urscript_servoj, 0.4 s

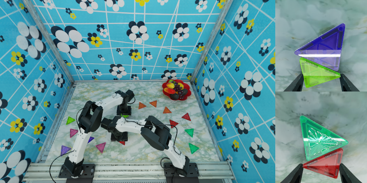R joints 64 126 93 -56 0 64, 181 67 19, -1 1 -100, 0 -100 -1, 62. L joints -35 134 107 -63 0 -34, 369 48 16, -1 0 -100, -2 -100 0, 62. Camera -116 -49 898, 64 -1 -77, -1 -100 0
servoj([1.1218, 2.1990, 1.6154, -0.9811, 0.0010, 1.1126]) # right
rq_move(85) # right
servoj([-0.6056, 2.3470, 1.8754, -1.1003, 0.0024, -0.5891]) # left
rq_move(85) # left

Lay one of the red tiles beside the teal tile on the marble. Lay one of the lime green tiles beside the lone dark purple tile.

servoj([1.1136, 2.2139, 1.6276, -1.0021, 0.0015, 1.1179]) # right
rq_move(98) # right
servoj([-0.5926, 2.3693, 1.9142, -1.1276, 0.0022, -0.5941]) # left
rq_move(99) # left
